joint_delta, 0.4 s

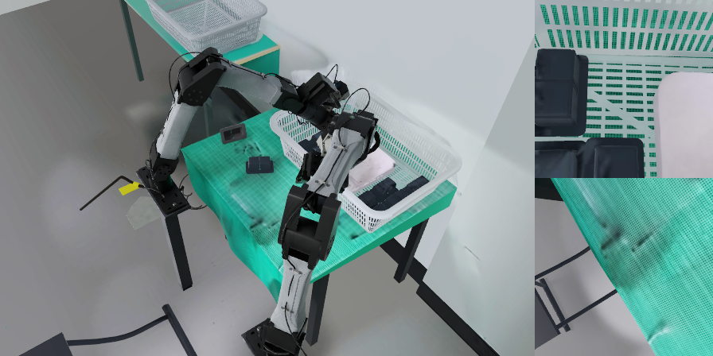R joints 32 108 108 -87 -30 -21, 258 -52 226, -23 45 -86, 75 -49 -45, 62. L joints -19 115 83 -14 -13 -19, 520 169 125, 72 -2 -70, 5 -100 8, 50. Camera -263 -656 1124, 37 56 -74, 84 -55 0

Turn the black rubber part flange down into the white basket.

R500502500500500500501 L512401530376559507501
